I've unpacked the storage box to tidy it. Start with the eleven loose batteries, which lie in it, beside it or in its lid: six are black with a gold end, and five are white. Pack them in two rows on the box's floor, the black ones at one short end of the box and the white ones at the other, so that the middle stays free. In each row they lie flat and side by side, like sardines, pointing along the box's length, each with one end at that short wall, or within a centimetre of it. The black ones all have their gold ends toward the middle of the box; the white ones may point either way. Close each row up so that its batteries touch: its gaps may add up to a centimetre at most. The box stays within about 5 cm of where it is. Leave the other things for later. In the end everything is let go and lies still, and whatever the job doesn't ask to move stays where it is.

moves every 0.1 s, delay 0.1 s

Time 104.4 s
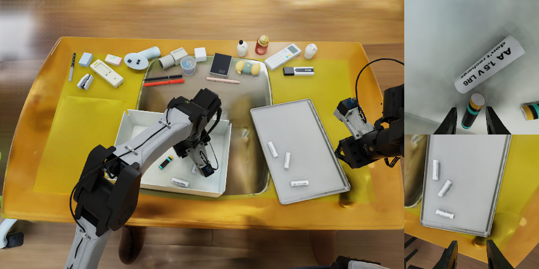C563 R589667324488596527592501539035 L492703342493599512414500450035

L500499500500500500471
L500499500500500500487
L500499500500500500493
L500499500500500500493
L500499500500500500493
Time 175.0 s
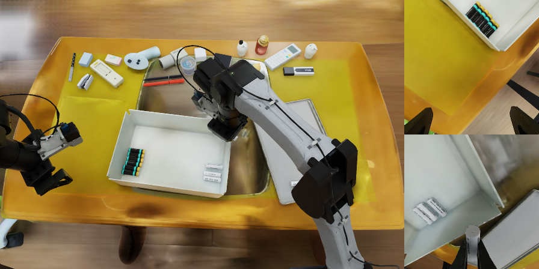C563 R518677341507600506561491579013 L416666315524596517558500419092

R471504499502474499490
R477514496500475499490
R481521494498477499490
R486527492497478499490
R491535489496479498490
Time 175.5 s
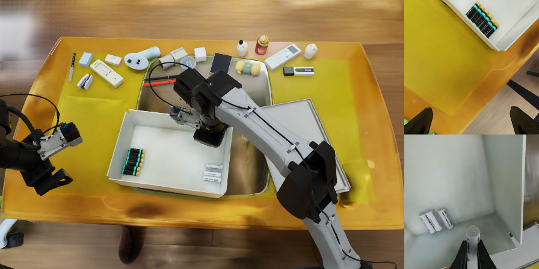C563 R509683340506600508535490593013 L416666315524596517558500419092

R494527490496484498490
R498523489496488498490
R498519491497491499490
R500519491497492499490
R499511492498494500490
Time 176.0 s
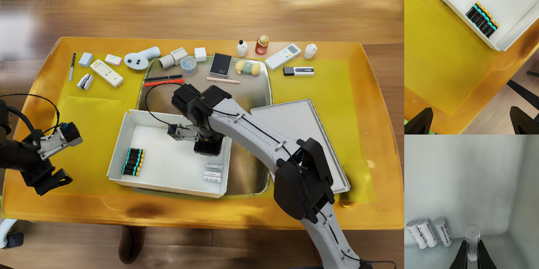C563 R508695338508600505520494598013 L416666315524596517558500419092

R500509490497495499490
R501507490496497498490
R501507490496497498490
R501508490496498498490
R501504490497498499490
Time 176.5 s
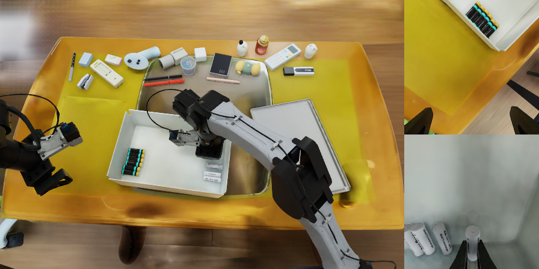C563 R509700337511599502517496598013 L416666315524596517558500419092

R502504489496498498490
R502505489496498498490
R502506489496498498490
R501504491497498499490
R500502491497498499490
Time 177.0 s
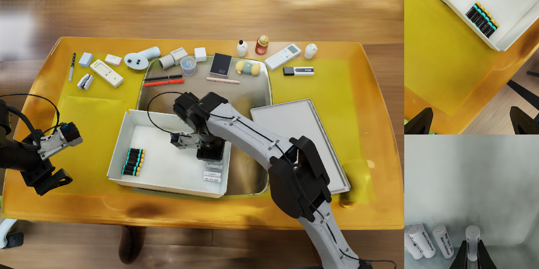C563 R511702335513599499517498599013 L416666315524596517558500419092

R499501492
R499500493
R498499494
R498498494
R498498495
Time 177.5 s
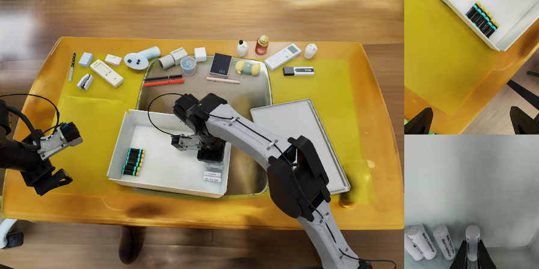C563 R511703334514599498516500599013 L416666315524596517558500419092

R499498496
R500498497
R500498499
R500497500
R500497500
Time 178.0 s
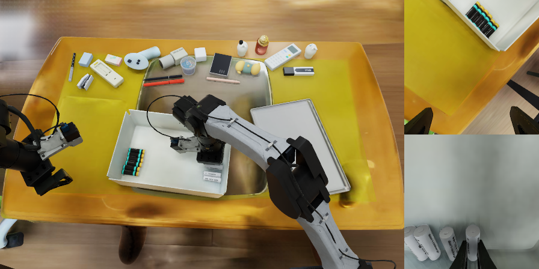C563 R511703333514599497515501599013 L416666315524596517558500419092

R500497501
R499496501
R499496501
R499496501
R499496501
R499497501
R499497501
R499497501
R499497501
R499497501
R500497501
R500497501
R500497501
R500498501
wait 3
R500500500500500500514
R500500500500500500507
hold
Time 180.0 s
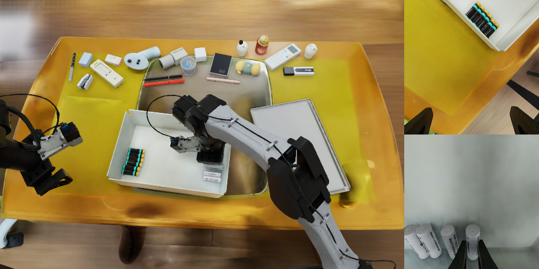C563 R511702333514599497515501599019 L416666315524596517558500419092

hold
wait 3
R500500498
R499501496499499499500
R499501494
R499502492498499498500
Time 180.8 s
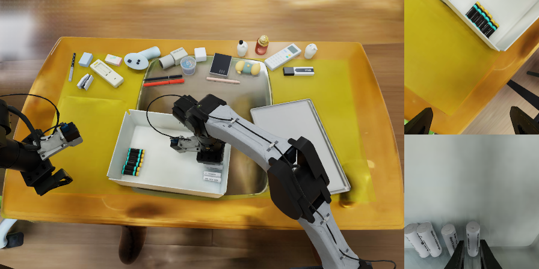C563 R511702333514599497515501599020 L416666315524596517558500419092

R499503492498498498500
R499503492498498498500
R499503492
R499503492498498498500
R499493495500499500500
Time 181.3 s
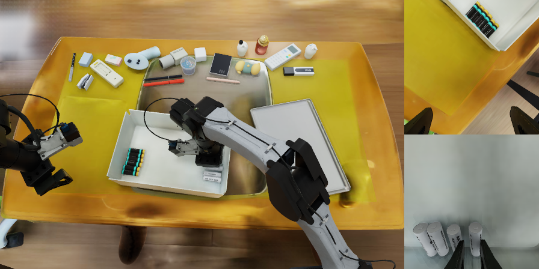C563 R510702331515599496513502599020 L416666315524596517558500419092

R498484498502499502500
R497478501504500504500
R497477501504500504500
R500466501503501504500
R503456502502502504500
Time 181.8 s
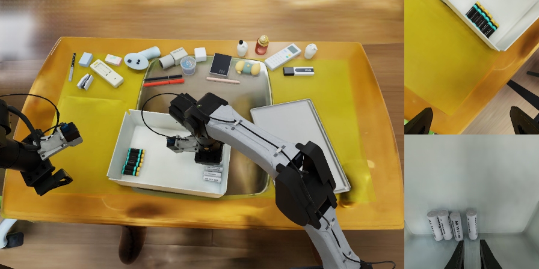C563 R510693330512599500512499599020 L416666315524596517558500419092

R511451499501502504500
R518450497502502505500
R527463496503500504516
R532477497503499502516
R537494495502498499509
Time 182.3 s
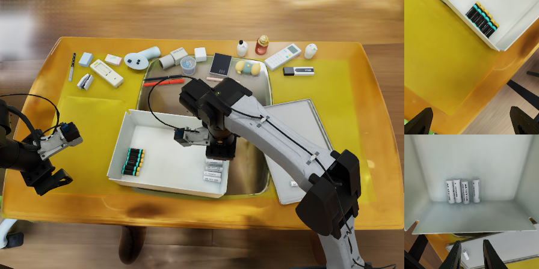C563 R516675327508600501513498599031 L416666315524596517558500419092

R537503496502497498500
R539507495502496498500
R540507495503495498500
R540509495503495497500
R540512495503495496500
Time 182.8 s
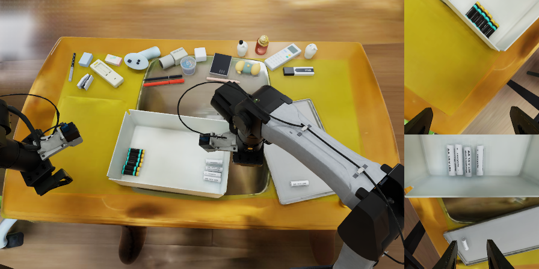C563 R532674322506600505509494599036 L416666315524596517558500419092

R539516495503495496500
R540517495502494496500
R540518495502494496500
R539519495501494495500
R538520495500494495500
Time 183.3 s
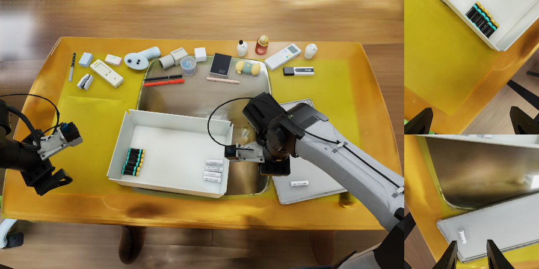C563 R547679319506599510504490599036 L416666315524596517558500419092

R538521495500494495500
R539523494499494495500
R539524494498494495500
R536524495498494495500
R529520496498494495500
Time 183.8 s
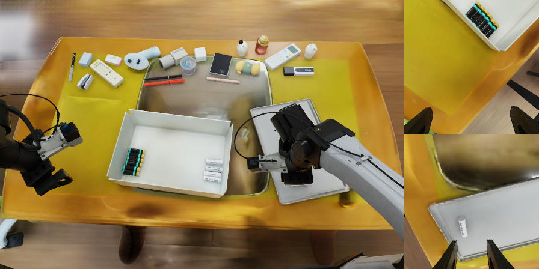C563 R560685317508599510499490599036 L416666315524596517558500419092

R523519495496495495500
R518518496495496496500
R516518497495497496500
R513518497495498496500
R512517497495498496500
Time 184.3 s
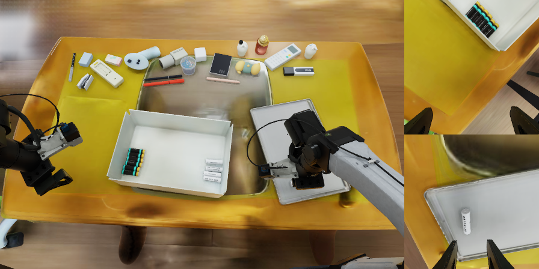C563 R567690315510599508494492600036 L416666315524596517558500419092

R512518497495499496500
R512518497494499496500
R512519496494499496500
R512519496494499496500
R510517497495500497500
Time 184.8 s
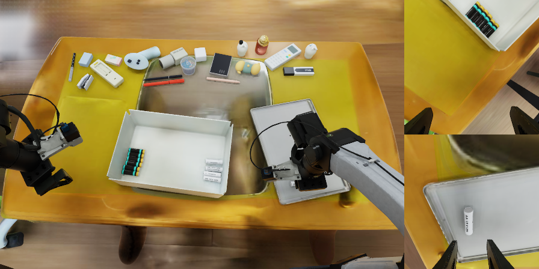C563 R569692314510599506492494599036 L416666315524596517558500419092

R508515498495500497500
R507513498496501497500
R506513498496501497500
R506513498496501497500
R506512498496501497500
